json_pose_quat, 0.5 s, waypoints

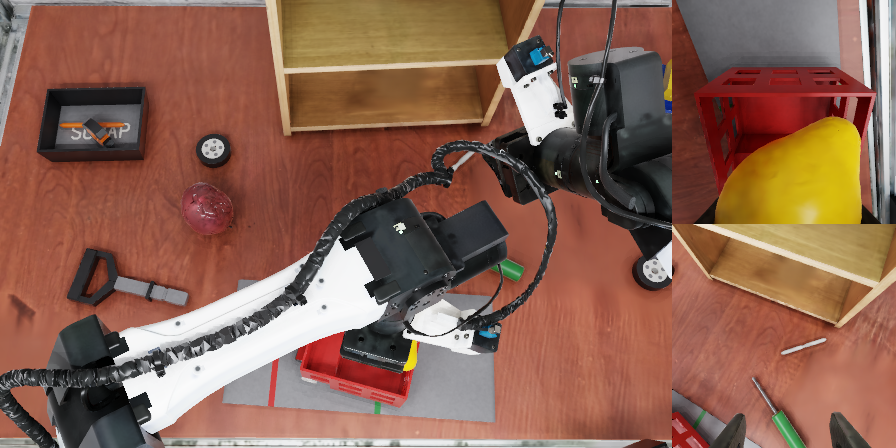R 360 -173 251, 59 27 -76, 42 -91 0, 50. L 179 -30 163, 0 0 -100, -96 26 0, 65. Camera 22 22 855, 37 0 -93, 0 -100 0
{"right": {"position": [0.360, -0.173, 0.251], "rotation": [0.073, -0.917, -0.203, -0.335], "gripper": 0.050}, "left": {"position": [0.179, -0.030, 0.163], "rotation": [0.000, -0.607, 0.795, -0.001], "gripper": 0.065}}

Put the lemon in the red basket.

{"right": {"position": [0.361, -0.172, 0.251], "gripper": 0.051}, "left": {"position": [0.178, -0.031, 0.115], "rotation": [-0.002, -0.607, 0.795, 0.000], "gripper": 0.024}}
